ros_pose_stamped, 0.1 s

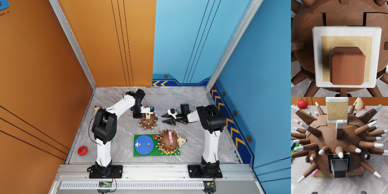R 350 -79 55, 0 98 -17, 100 0 1, 44. L 342 101 99, 1 -17 -99, -100 -6 0, 7. Camera -124 56 884, 65 0 -76, 0 -100 -1
right_pose: {position: {x: 0.3497, y: -0.0792, z: 0.0548}, orientation: {x: -0.540, y: -0.543, z: -0.456, w: 0.453}}
right_gripper: {position: 0.0438}
left_pose: {position: {x: 0.3422, y: 0.1010, z: 0.0991}, orientation: {x: 0.725, y: -0.684, z: 0.064, w: 0.058}}
left_gripper: {position: 0.0069}

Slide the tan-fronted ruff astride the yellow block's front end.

right_pose: {position: {x: 0.3497, y: -0.0792, z: 0.0549}, orientation: {x: -0.540, y: -0.544, z: -0.456, w: 0.452}}
right_gripper: {position: 0.0439}
left_pose: {position: {x: 0.3431, y: 0.0943, z: 0.0991}, orientation: {x: 0.725, y: -0.683, z: 0.065, w: 0.058}}
left_gripper: {position: 0.0000}
